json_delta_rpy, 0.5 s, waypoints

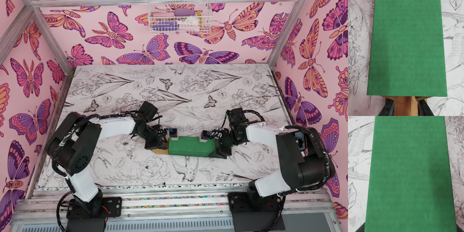R 222 -161 30, 8 59 -81, 99 -11 2, 67. L 244 36 34, -6 -56 -83, -99 11 -1, 28. Camera -156 9 877, 54 -2 -84, -4 -100 0

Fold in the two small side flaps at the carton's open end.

{"right": {"grip": 0.69}, "left": {"position": {"x": -0.5, "y": -3.4, "z": 1.6}, "rotation": {"roll": -0.4, "pitch": -0.3, "yaw": 0.0}}}
